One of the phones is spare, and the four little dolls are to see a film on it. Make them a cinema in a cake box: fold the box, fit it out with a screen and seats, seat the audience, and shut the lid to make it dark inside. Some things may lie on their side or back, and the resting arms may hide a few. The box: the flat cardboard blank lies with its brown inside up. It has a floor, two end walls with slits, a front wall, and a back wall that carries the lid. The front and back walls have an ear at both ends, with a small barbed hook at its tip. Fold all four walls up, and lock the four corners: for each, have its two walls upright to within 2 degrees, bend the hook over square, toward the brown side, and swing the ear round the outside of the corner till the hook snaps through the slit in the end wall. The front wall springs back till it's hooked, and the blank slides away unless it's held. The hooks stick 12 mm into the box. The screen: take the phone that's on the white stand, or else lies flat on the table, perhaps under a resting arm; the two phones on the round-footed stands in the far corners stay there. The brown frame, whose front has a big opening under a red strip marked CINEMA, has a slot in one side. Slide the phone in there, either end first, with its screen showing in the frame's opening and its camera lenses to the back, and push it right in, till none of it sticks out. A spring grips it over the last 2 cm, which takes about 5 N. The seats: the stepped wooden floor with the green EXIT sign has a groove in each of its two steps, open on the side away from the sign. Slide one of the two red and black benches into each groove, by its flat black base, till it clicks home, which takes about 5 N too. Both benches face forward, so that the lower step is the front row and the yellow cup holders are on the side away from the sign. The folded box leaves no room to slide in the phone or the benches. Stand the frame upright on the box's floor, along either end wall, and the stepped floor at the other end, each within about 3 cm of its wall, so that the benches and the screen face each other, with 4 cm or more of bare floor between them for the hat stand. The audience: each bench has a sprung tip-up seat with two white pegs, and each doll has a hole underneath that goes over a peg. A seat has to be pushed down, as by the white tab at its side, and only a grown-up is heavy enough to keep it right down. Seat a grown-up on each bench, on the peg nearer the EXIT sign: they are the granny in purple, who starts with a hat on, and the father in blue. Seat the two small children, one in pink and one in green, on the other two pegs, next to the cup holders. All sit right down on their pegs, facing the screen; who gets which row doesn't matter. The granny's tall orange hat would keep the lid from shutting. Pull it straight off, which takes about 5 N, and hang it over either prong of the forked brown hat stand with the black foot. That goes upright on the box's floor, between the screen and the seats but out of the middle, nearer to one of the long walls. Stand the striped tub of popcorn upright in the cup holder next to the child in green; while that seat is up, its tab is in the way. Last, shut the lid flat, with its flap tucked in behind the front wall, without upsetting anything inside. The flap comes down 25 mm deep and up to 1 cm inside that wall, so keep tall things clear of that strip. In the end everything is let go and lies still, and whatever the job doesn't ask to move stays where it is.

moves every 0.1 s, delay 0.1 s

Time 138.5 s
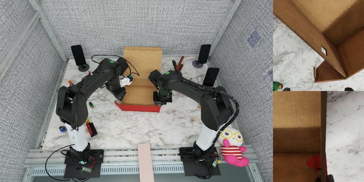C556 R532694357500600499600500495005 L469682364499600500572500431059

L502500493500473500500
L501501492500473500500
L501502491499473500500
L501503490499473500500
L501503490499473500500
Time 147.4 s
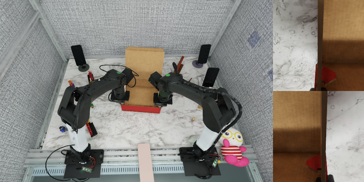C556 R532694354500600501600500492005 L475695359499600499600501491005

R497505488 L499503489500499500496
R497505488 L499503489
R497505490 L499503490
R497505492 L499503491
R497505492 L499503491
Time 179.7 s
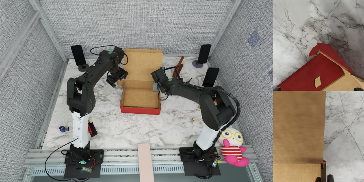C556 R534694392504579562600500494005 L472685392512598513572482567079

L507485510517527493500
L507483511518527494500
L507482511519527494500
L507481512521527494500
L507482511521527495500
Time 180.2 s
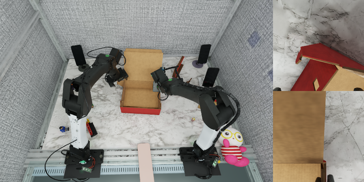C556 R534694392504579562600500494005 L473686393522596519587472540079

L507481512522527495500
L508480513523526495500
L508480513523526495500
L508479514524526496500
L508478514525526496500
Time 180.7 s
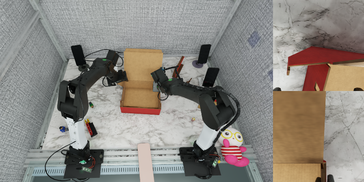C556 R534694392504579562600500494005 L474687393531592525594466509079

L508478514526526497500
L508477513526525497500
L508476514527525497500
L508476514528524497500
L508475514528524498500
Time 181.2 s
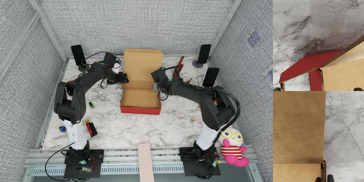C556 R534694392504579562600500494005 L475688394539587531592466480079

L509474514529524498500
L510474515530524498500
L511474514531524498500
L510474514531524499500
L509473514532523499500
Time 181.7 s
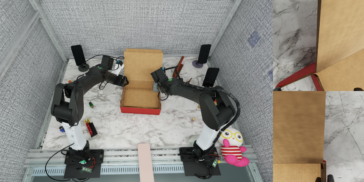C556 R534694392504579562600500494005 L475688396546580538584475451079

L510472513532523499500
L510471513533522500500
L511470513533522500500
L510469512528517499500
L508469510522512497500
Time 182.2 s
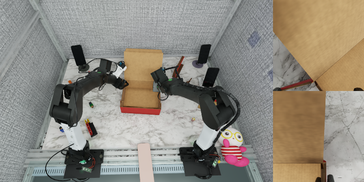C556 R534694392504579562600500494005 L476690397553572544571490430079

L507469509518509496500
L505471507515506496500
L504474505513505496500
L503474504512504496500
L503476505510503496500
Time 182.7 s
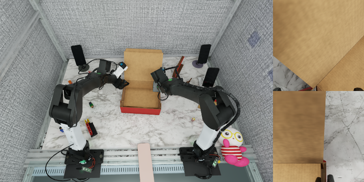C556 R534694392504579562600500494005 L477687398557568546565497424079

L503481506508502497500
L502490504505501498500
L501498502
hold
hold
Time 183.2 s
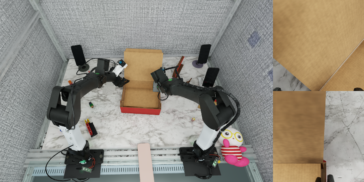C556 R534694392504579562600500494005 L478682400561561550563501423079

hold
L499510500
L499519500
L499526500
L500530501
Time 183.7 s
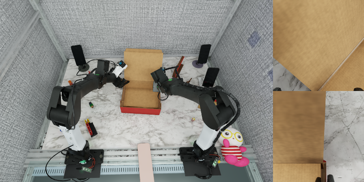C556 R534694392504579562600500494005 L478684399561561551563501423079

L500533503
L500535504
L500530503
L500520503
L500514503
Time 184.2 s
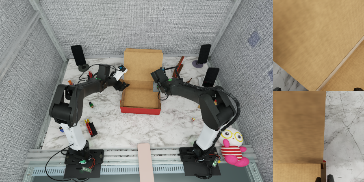C556 R534694392504579562600500494005 L478691399561560551563502423079

L500514501497500500500
L500515501496500501500
L500515500496499501500
L500515500496499501500
L502512498497500501496
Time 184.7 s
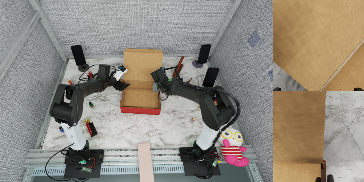C556 R534694392504579562600500494005 L478691400561560552563503423079

L503511495496500501500
L503511493495500501490
L503511492495499501492
L502511491495497502491
L501512491495496502495
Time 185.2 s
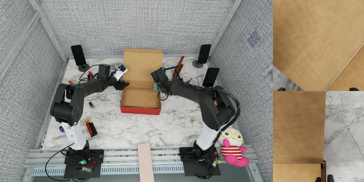C556 R534694392504579562600500494005 L479691401562558553563503423067

L500512490494494503493
L499512488493493503495
L498512487492491504495
L498512485491490504500
L498513484491489504495
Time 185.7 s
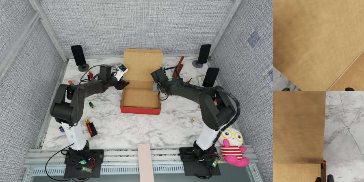C556 R534694392504579562600500494005 L479691401558558556567504426060

L498513484490488503500
L498513483490488503495
L499513483489487503500
L498513482489486503495
L499513482488486503500
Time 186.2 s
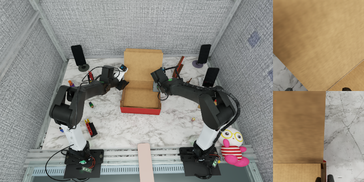C556 R534694392504579562600500494005 L479691401548561563577504437053

L498513481488486503493
L498513481488487503494
L498513481488487503491
L498513480488488502494
L499513480488489502491
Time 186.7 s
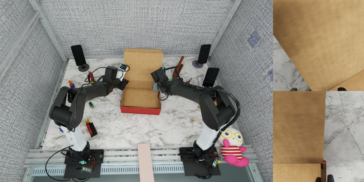C556 R534694392504579562600500494005 L478691401537563568586503450041

L500513480487489502494
L500514480487490503492
L500514480487490503494
L500515480487489503492
L500515481487489503494
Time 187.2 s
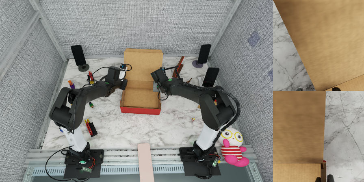C556 R534694392504579562600500494005 L478690400528566570592502461030

L500515481487489503492
L500515481487489502494
L500516482487488502492
L500516482487488502495
L500516483488489503493
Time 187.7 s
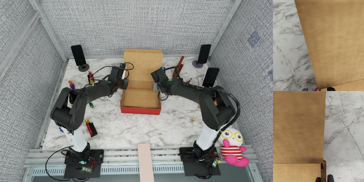C556 R534694392504579562600499494005 L477690399520569570596500473020

L501516483488490503495
L501516483488490503494
L501516483488490503500
L501516484489491503495
L501516484489493503500
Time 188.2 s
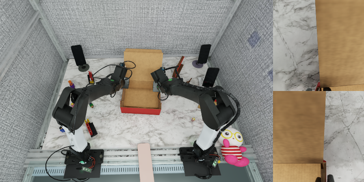C556 R534694392504579562600499494005 L477690399510572568599499487011

L501516484489493502500
L501516484489494503500
L501516484490495503500
L501516484491497503500
L501516485492499503490
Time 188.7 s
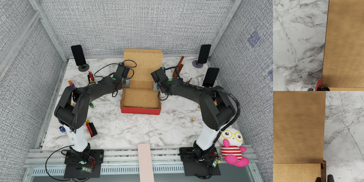C556 R534694392504579562600499494005 L477690399506574567600498493009

L502516485492500504490
L501516485492500504495
L500516485492500504500
L499515486492500504500
L499515486492500503496
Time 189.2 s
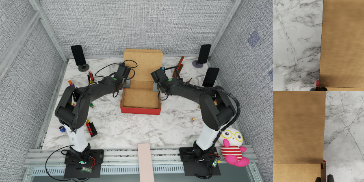C556 R534694392504579562600499494005 L477690398504574567600499495004

L499515486492501503496
L499514487493501502496
L499513488493501502496
L499514488493501502496
L499514488493501501496
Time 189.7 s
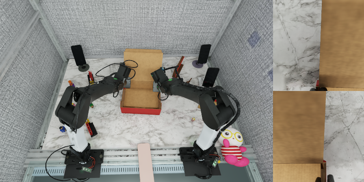C556 R534694392504579562600499494005 L478690398503574567600500495004

L499513489493501501496
L499513489493501501496
L499513489493501501496
L499513489494501501496
L499513489494501501496
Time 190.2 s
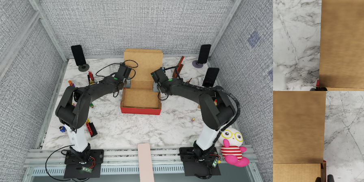C556 R534694392504579562600499494005 L478690398503575566600500495004

L499513489494501501496
L499513489494501501496
L499513489494501501496
R500500500500501500518 L498508494494501501496
R500500500500501500518 L497503498494501501496
R501492501499500500514 L497503499494501501518
R502484501 L496504500496502501518
R501476502 L496491500498502501514
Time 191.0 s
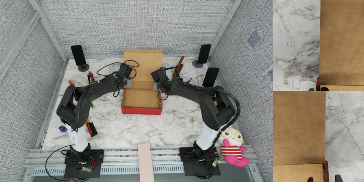C556 R534693392505579562600500492021 L478696393502583555600502493020

R500470502 L498460513509500498500
R502468500 L498440520514499497500
R504468498 L500426527518498496500
R505475496 L500427531520498495500
R504481496 L499434531521498494500
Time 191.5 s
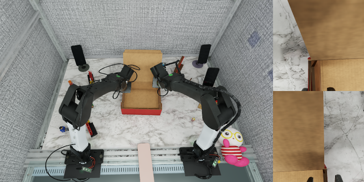C556 R533686394505578562600501492021 L477696388500589546599505491021

R504487495 L498444530520497494500
R503489496 L498449530520497494500
R502488497 L499449532521497494500
R502488498 L499448533521498494500
R510486490499496500511 L490449522519499495511
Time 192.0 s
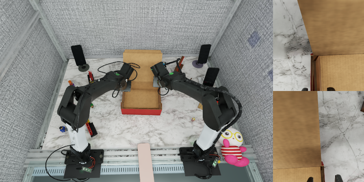C556 R534684393506579561600499492021 L477692388500588547600505491021

R518487482497493499511 L479455509515500496511
R525490475495491498506 L470468495509501498506
R521502476493492497500 L476487492504502499500
R521510474491491496500 L478499486500504500500
R521514472490490496500 L477502481498506500500
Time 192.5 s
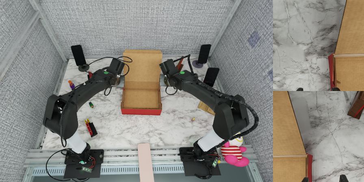C556 R542675388501579562600501497031 L469677386503583556600501492031

R526512467489489496500 L472500474497506500500
R519509474491491497500 L480496483499505500500
R517507474492490498500 L481495483499506500500
R518510472490489497500 L480499480498506500500
R525511467489488497500 L472502474496506500500
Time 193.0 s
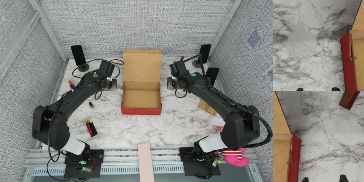C556 R550673380498582557600499504031 L459675377505586552599502488031

R518510474491490497500 L480501481498505500500
R517510473491489498500 L481500482498506499500
R517512471490488498500 L480502479497507500500
R521513468488488498500 L475502476496507500500
R516512473490489498500 L481501481498507500500
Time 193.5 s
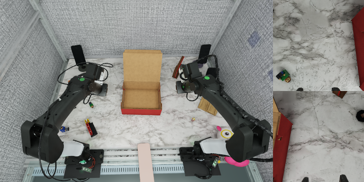C556 R560670372495585553599498512031 L448673367505588547599502485031

R511512475490489499500 L486502485498507499500
R508514477491489499500 L489505487498507499500
R509514478491491499500 L489506489498506499500
R507513480492491500500 L490505491499505499500
R504513483492492500500 L493504494499505499500
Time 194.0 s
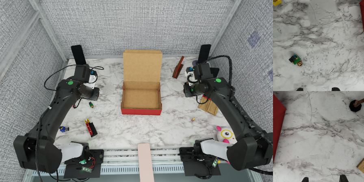C556 R567669365493587549598497520031 L440671359507590543598502481031

R502514485492493500500 L494505497500504499500
R501514486492494501500 L496506498500504499500
R501513487493494501500 L496505499501504499500
R501511488494495501500 L495504500501504499500
R500511488494494501500 L495504500501503499500
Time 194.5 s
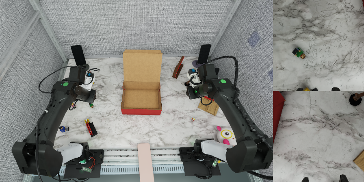C556 R570668362492589546597497524031 L437670356508591540598501478031

R499511490494495501500 L497505502501503499500
R498512492494496501500 L500505505502502499500
R496512493495497501500 L501505507502502499500
R495511494495497502500 L501505508502502499500
R495511495495497502500 L501505508502502499500
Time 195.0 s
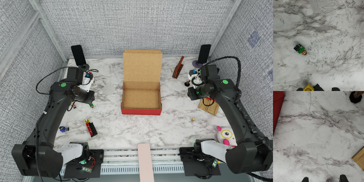C556 R571668361491589544597497526031 L436670354508592539597501477031

R495511495495497502500 L501505508503502499500
R497511496496498501500 L500504508503501499500
R498510496496499501500 L500502508503500499500
R499508498 L500499508503500499500
R499504500 L500499506
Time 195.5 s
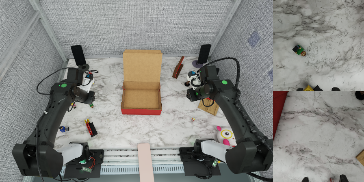C556 R570670359489590541596499528031 L436671355509591540597501476031

L500500504
hold
hold
hold
hold
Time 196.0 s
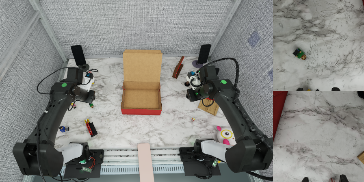C556 R570671359488591540596500528031 L436671356510591541597500476031

hold
R495501503500496497495 L513504505496498500494
R490503505500492494495 L526508511492497500494
R487504508500488491500 L536511517489495501500
R490500509501490492500 L526503514492493501500
R491497511503490491500 L523501513493490502500
R491493514504489490500 L525502512491489502500
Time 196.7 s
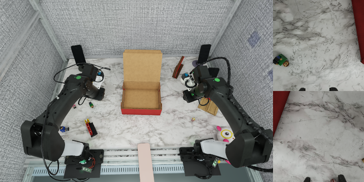C556 R566675359489593534592497538027 L447676360511595530597497475026

R487492516505487489500 L531506515489490503500
R491491515505490492500 L523506508490492503500
R492492514504490492500 L521506506490491503500
R491492515504489491500 L524504506489490504500
R486493516504487490500 L531505512488490504500
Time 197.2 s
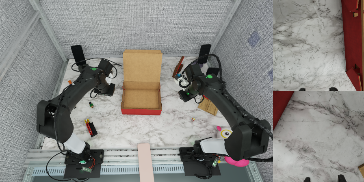C556 R562676362493595531585490551027 L459679367507598520598496483026

R490494512503490492500 L524506505489492504500
R491494512503490491500 L521507502488492505500
R491493513503489491500 L523506502487491505500
R487494514502486490500 L530507507485491505500
R491494510502490492500 L523508499487493505500
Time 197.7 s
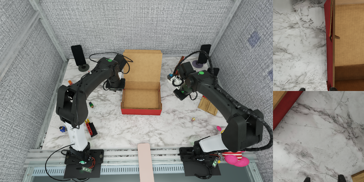C556 R556678366496596529574483565027 L474683376504600508600497492026

R489496510501487490500 L508505490490495505500
R486497511500484488500 L497499484492496504500
R480498515499479486500 L495494486495497503500
R479501515498478485500 L497494490496498503500
R481501513497477485500 L497494491497499503500
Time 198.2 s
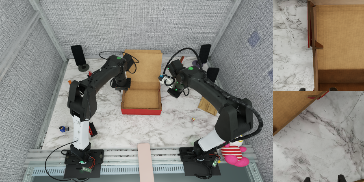C556 R549680371501597526557478579027 L477686375501600502600499495026

R482500512497477485500 L497494491497499502500
R482500512496476485500 L497497493497499502500
R482500511495476485500 L497498494
R482501510494476485500 L499498497
R483501509494475485500
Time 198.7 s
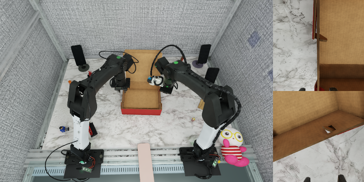C556 R539683377508598520528478593027 L476684373500600499600500497026

R491499504496482488500
R493499503496483488500
R494498503496484489500
R491499505495485489500
R495499502496488491500
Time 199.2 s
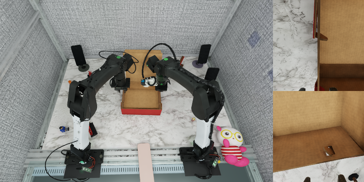C556 R533684382512598518506482598027 L476684373500600499600500497026

R498499499496490491500
R500498498496490492500
R497497501497490492500
R496499501497490492500
R496499500496490492500
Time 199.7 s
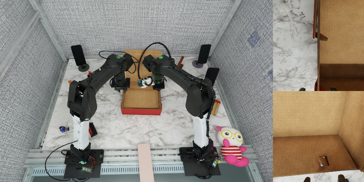C556 R531685383515598515495485599027 L476684373500600499600500497026

R497499499496491492500
R500498498497493493500
R503497496498495494500
R505496496499497494500
R505496496499498495500
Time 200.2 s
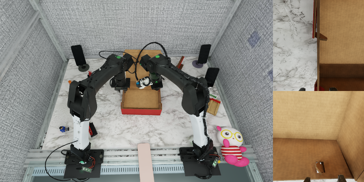C556 R529686384517598514488488599027 L477684373500600499600500497026

R504496497500498495500
R503496497500498495500
R503497498500498496500
R502498499
R502500499
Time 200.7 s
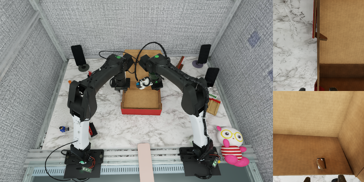C556 R529685383520597514485489598027 L477684373500600499600500497026

hold
hold
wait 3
R501507502 L500507500
R503513503 L500513500
R505520504 L500519500
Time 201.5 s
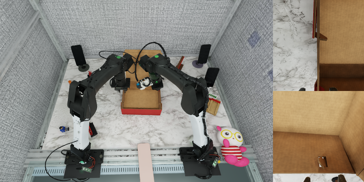C556 R530685383521597514485489598027 L477684373500600499600500497026

R506524504 L500524499
R504517504 L500519500
R504514506 L501515501
R504513506 L501513502
R505515505 L500513501
